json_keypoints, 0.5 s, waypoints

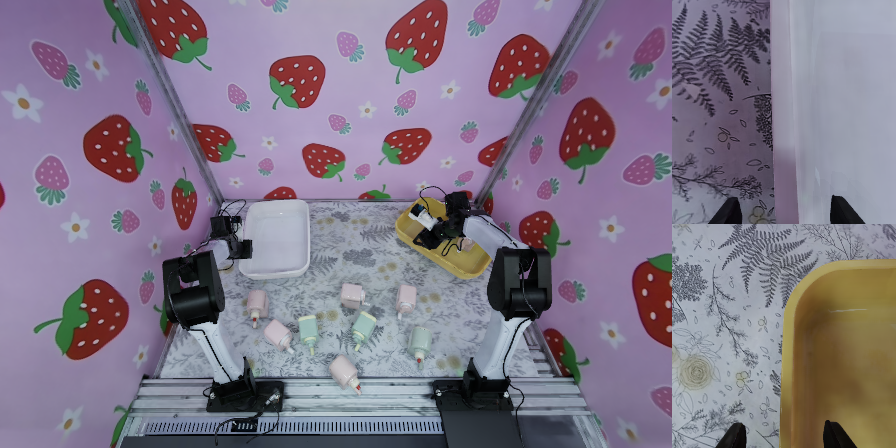R 467 -240 110, 39 41 -83, 72 -69 0, 43. L 460 404 50, 54 1 -84, 3 -100 0, 48. Camera -115 57 889, 64 0 -77, 0 -100 -1
{"right": {"points": [420.9, -288.5, 209.6, 444.5, -218.0, 110.3, 489.7, -261.4, 110.1]}, "left": {"points": [394.8, 401.9, 150.7, 461.2, 369.5, 50.1, 459.0, 437.6, 49.8]}}

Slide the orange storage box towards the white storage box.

{"right": {"points": [431.3, -280.2, 165.3, 455.4, -209.9, 66.0, 500.5, -253.1, 66.0]}, "left": {"points": [377.4, 399.1, 231.7, 444.3, 365.6, 131.7, 442.0, 435.1, 131.0]}}
